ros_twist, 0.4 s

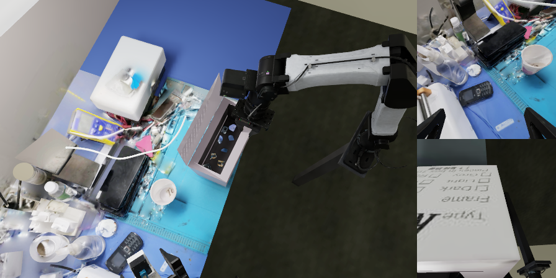R 325 -102 85, -6 29 -95, -99 -15 1, 21. L 339 326 177, 77 -19 -60, -38 -90 -20, 94. Camera 265 181 867, 17 -25 -95, -83 -56 0

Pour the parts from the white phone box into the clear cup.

right_twist: {linear: {x: -0.003, y: -0.006, z: 0.078}, angular: {x: -0.03, y: -0.01, z: 0.01}}
right_gripper: {position: 0.000}
left_twist: {linear: {x: 0.000, y: 0.000, z: 0.000}, angular: {x: 0.00, y: 0.00, z: 0.00}}
left_gripper: {position: 0.094}
